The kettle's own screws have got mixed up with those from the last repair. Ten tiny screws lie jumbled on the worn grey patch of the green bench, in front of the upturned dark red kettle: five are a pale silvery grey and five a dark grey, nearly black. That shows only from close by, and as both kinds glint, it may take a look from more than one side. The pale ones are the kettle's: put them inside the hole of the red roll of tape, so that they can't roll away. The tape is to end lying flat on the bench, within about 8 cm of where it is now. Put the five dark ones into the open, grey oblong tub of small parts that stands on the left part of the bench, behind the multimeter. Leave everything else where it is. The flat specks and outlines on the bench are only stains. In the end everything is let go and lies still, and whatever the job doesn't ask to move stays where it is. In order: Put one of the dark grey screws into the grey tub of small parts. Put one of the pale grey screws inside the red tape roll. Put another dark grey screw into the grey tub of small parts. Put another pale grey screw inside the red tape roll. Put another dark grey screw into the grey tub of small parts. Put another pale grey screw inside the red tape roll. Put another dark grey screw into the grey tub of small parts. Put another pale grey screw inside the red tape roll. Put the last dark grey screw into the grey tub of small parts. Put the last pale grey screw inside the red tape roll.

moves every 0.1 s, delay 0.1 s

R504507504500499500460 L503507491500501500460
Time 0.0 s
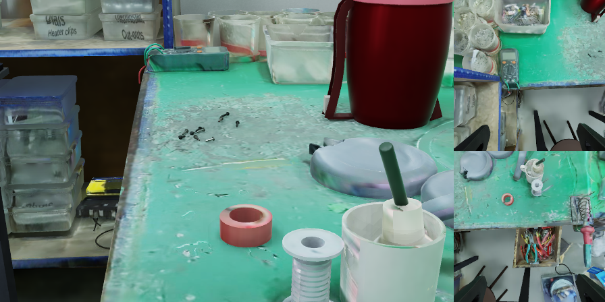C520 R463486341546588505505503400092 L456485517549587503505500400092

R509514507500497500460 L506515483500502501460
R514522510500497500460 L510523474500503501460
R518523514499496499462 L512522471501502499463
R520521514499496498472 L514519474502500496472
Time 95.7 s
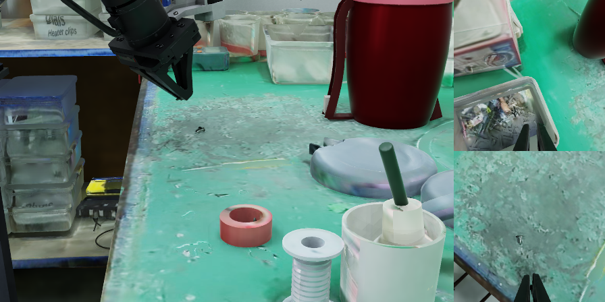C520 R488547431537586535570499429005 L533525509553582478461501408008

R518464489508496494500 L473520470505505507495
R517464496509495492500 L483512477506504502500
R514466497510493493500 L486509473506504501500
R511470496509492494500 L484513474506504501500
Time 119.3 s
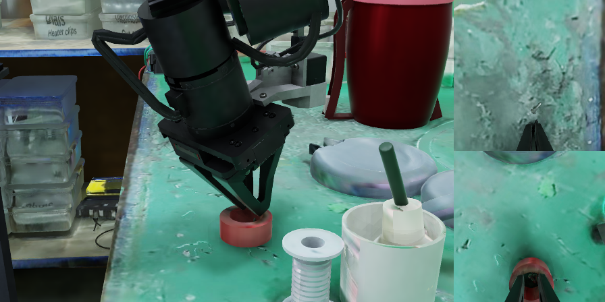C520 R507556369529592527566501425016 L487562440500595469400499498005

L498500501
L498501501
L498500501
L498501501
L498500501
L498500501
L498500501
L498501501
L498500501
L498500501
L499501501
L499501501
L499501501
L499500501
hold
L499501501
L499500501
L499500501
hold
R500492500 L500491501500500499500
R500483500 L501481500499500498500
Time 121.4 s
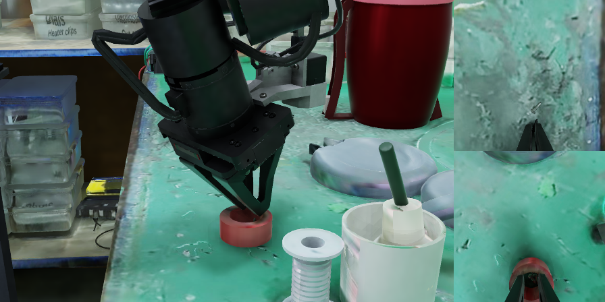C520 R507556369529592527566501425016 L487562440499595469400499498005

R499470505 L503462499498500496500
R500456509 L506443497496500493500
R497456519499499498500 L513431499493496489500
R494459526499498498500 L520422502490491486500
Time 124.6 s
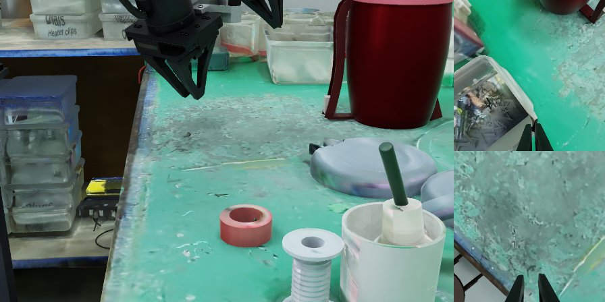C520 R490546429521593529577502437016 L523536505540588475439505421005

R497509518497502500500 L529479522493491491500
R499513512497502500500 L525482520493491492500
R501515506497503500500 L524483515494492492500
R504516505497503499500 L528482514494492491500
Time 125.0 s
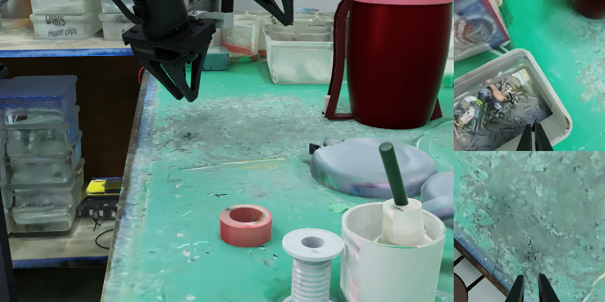C520 R488549435519594528578503438016 L529537514543588477449503414005

R504515507497503498500 L526483515495492491500
R505510508498502497500 L522483513495494492500
R507508508500502496500 L519484510496493491500
R509506506500502496500 L517485506496493491500
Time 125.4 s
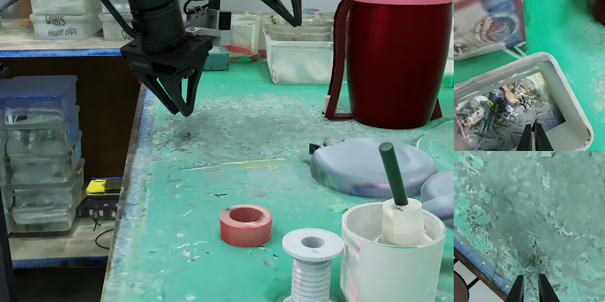C520 R486554436517595526578503438016 L533538518544587478456500410005

R511507505500503496500 L516487504497493491500
R509509504500503496500 L520482506498493488500
R509510504500503496500 L524479507499493486500
R509510504500502496500 L525477508499493485500
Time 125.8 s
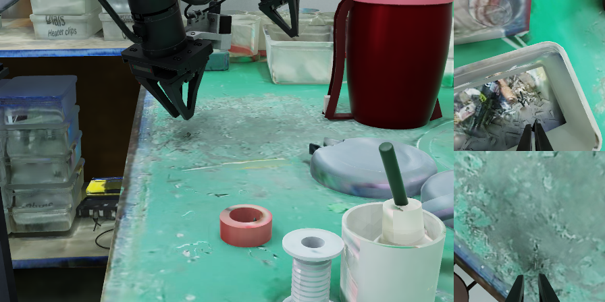C520 R487555436517595526578503437016 L531543519540589478463494407005

R507510503500502496500 L526470508500494484500
R506511502499502497500 L525467507501496483500
R505510501499502497500 L524464507501498483500
R504510500498502498500 L523464506502499483500
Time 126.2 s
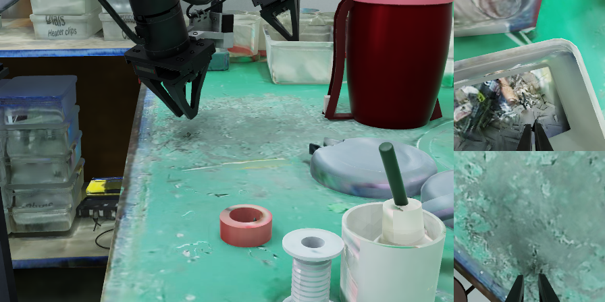C520 R488555437519594527578503437016 L532546519540589479468492405005

R504510500498502498500 L523460506502500483500
R503510500498502498500 L523460506502500483500
R503508500 L521460505502500484500
R502505500 L519462504502500485500
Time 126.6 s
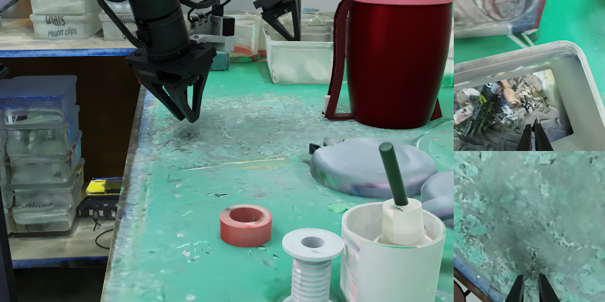C520 R488557438520594526577501437016 L533546520543588480469494405005

R502502499 L515469503501500488500
L511482501500500492500
L507496500500501496500
L503506499
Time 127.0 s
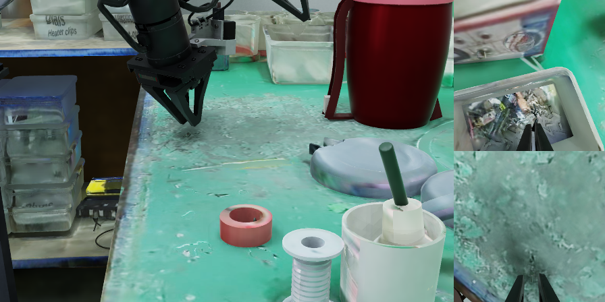C520 R489558438521594525577500436016 L537535521553583482469500405005

L500508498
L499509498
L499508498
L499506498
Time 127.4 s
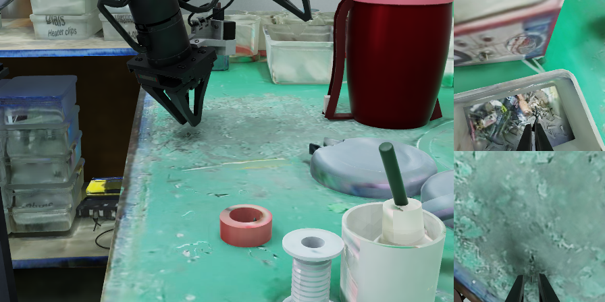C520 R489558437521594525577500436016 L538536522554582482469500405005

L500505498
L500505499
L500505499
L500505499
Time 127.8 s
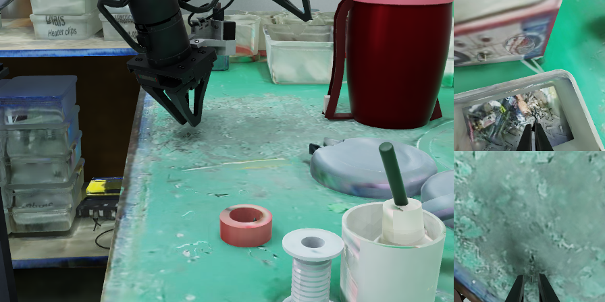C520 R489558437521594525577500436016 L538536521554582482468500405005

L500505499
L500505499
L500505500
L500505500
L500505500
L500503500
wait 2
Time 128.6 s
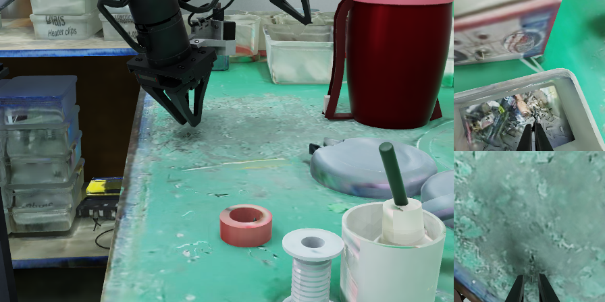C520 R489558437521594525577500436016 L538537521553582481468499405005

hold
hold
hold
hold
hold
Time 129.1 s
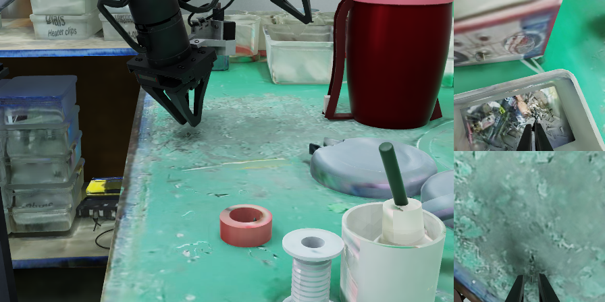C520 R489558437521594525577500436016 L538537521554582481468499405005

hold
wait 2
R499503499499500501500 L500507500
R498508498 L500514500
R498509498498500502500 L500521500
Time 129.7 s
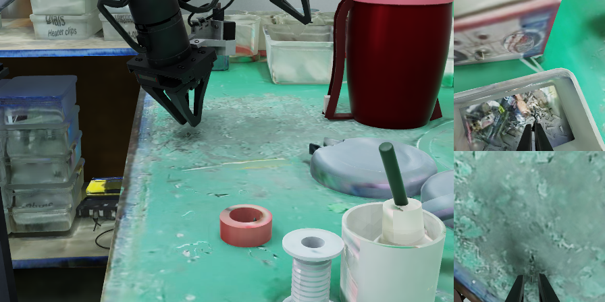C520 R489558437521594525577500436016 L537538521553583481468499405005

R498511498 L501522500
R500510499 L504514500
R500509499 L506506501500500496500
R500509499 L507502501501500495500
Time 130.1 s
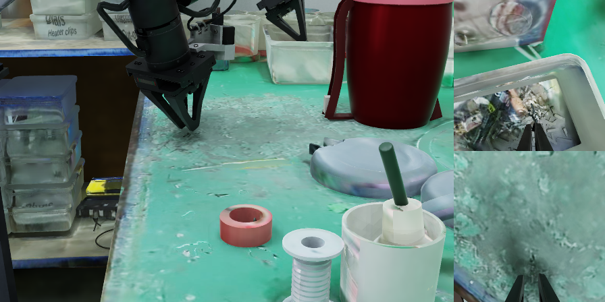C520 R488559437520595524577500436016 L536546521550585481468497405005

R500509500 L506502501501500495500
R500510500499500502500 L504506500500499496500
R500510500 L503506500
R500510500 L504502500500499496500
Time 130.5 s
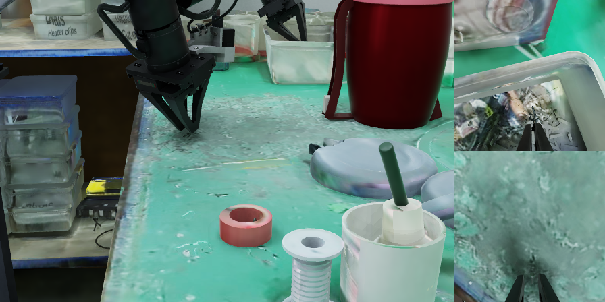C520 R488560437520595524577500436016 L536549521550584481468497405005

R500508500 L505499500501500496500
R501505501 L505497500500500496500
R501505501 L504496500500499497500
R501505501 L503497500500499497500
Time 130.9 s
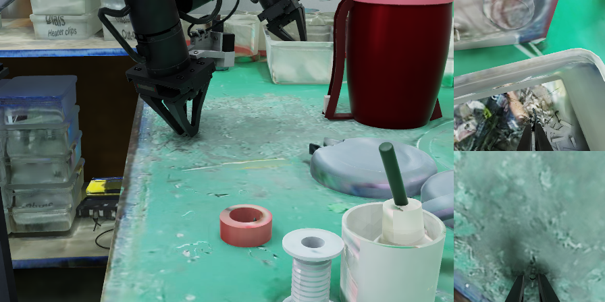C520 R488561437519595523577500436016 L537550521551584481468498405005

R501505501 L503497500
R501505501 L503497500
R501504501 L502497500
R501503501 L502496500
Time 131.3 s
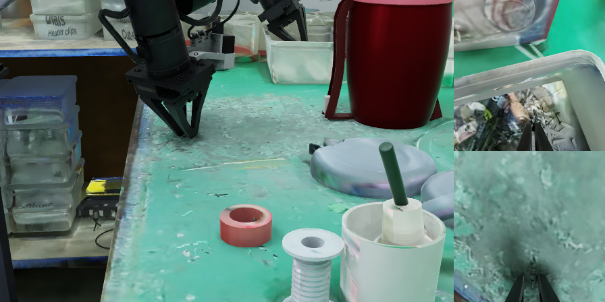C520 R488562437519595523577500436016 L537551521552584481468498405005

R501503501 L502494500
R501503501 L503492500
R501503501 L502492500
R501503501 L501492500
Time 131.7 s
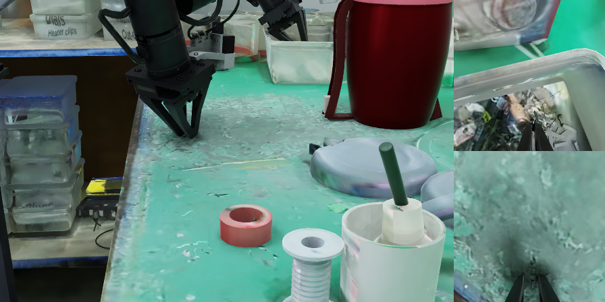C520 R488562437519595523577500436016 L537552521552583481468498405005

R501503501 L500493500
R501503501 L500493500
R501503502 L500493500
R501503501 L500493500
R501503501 L500494500
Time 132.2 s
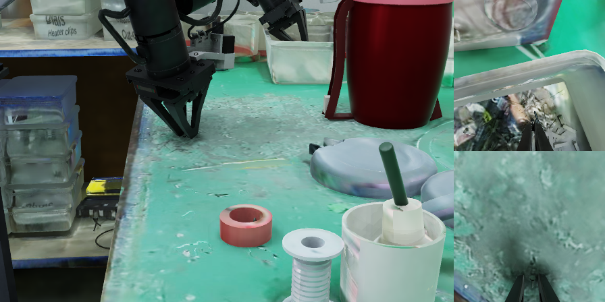C520 R488562437519595523577500436016 L537551521553583481469498405005

R501503501 L500496500
R501503502
R501503501
R501503501 L499502499
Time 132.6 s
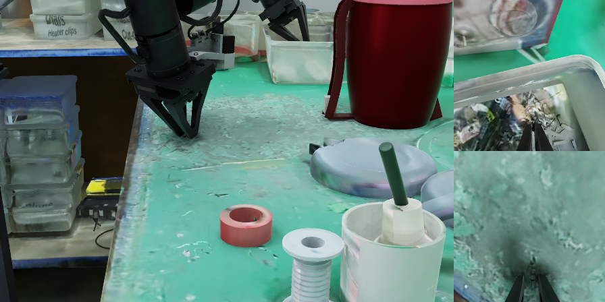C520 R488562437519595523577500436016 L538549521554582481469499405005

R501503501 L499502500
R501503501 L499502500
R501503501 L499502500
R501503501 L499502499
R501503501 L499502500
R501502501500500500495 L499502500500500501514
R501501501500500500495 L499502500500500501511
R501501501499500500495 L499502500500500501506
R501501501499500500495
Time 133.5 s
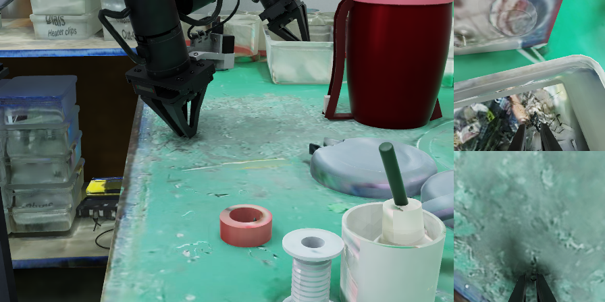C520 R487562437519595524577501436012 L538549521554582481469499405017

R502501501500500500495
R502501500499500500495
R502501500499500500495
R502501500499500500495
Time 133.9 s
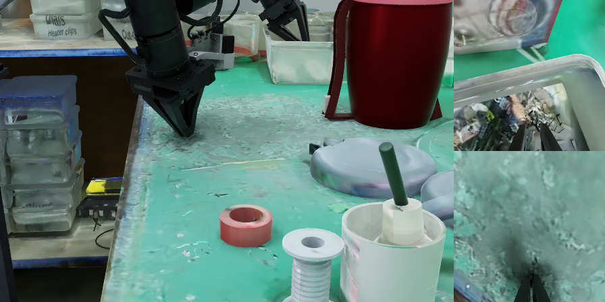C520 R487562437518595524577501436005 L537549521553582481469498405017

R502501499
R501501499499500500508
R499501499
R499501498
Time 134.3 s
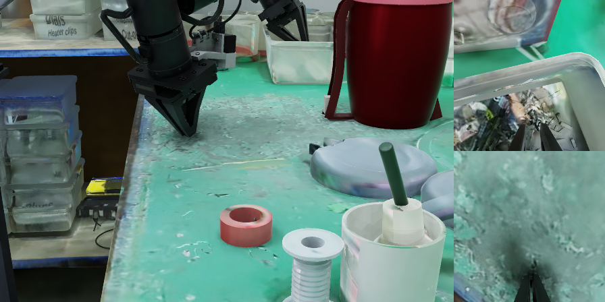C520 R488562437519595524577501436005 L537550521553583481469498405017

R500501498
R500501498
R499501498
R499501498
R499501498
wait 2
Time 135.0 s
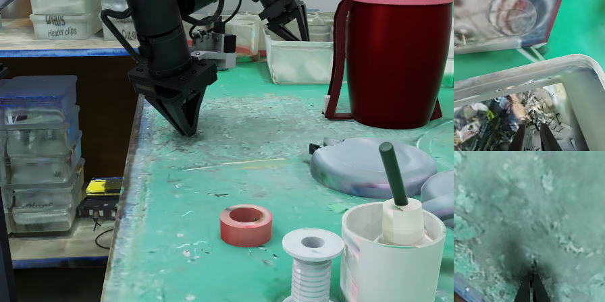C520 R488562437519595524577501436005 L537549521553583481469498405017

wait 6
R501491500500500499500 L500491500501500499513
R501481500501500498500 L500481500501500498513
R503462501503500497500 L499461501501500498508
R504443503504500495500 L498442501502500498500
